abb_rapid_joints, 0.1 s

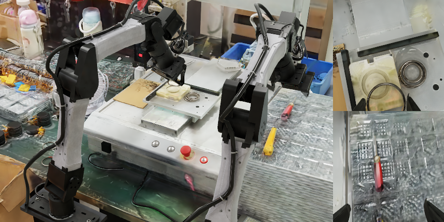R joints 4 116 132 -74 9 2, 483 -208 285, 53 -11 -84, -4 -99 11, 90. L joints -11 105 107 -62 1 3, 445 132 245, 50 -10 -86, -23 -97 -2, 46. Camera -733 -535 955, 74 43 -52, 51 -86 0
T_ROB_R: MoveAbsJ [4.4,116.4,131.8,-74.2,9.3,2.4], vmax, fine, tool0;
T_ROB_R: g_MoveTo 90.5;
T_ROB_L: MoveAbsJ [-10.7,105.2,106.8,-61.8,1.1,2.6], vmax, fine, tool0;
T_ROB_L: g_MoveTo 46.4;

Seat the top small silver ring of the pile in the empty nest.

T_ROB_R: g_MoveTo 91.4;
T_ROB_L: MoveAbsJ [-8.8,102.9,103.8,-60.8,3.5,5.2], vmax, fine, tool0;
T_ROB_L: g_MoveTo 31.9;
